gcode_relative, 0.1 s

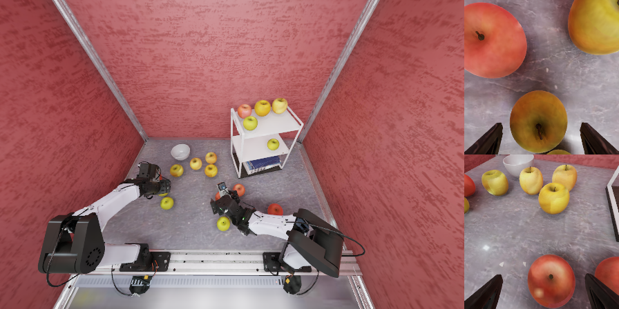R 265 -10 84, 73 43 -53, 48 -88 -5, 91. L 318 317 59, 41 8 -91, 20 -98 1, 79. Camera -52 -62 799, 64 -1 -77, 0 -100 1

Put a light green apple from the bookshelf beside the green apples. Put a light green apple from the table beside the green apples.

T1 G91 G1 X-5.6 Y-1.9 Z8.3 A0.0 B0.0 C0.0 S91.4
T2 G91 G1 X-3.5 Y-1.5 Z9.0 A-0.1 B-0.2 C0.0 S79.6
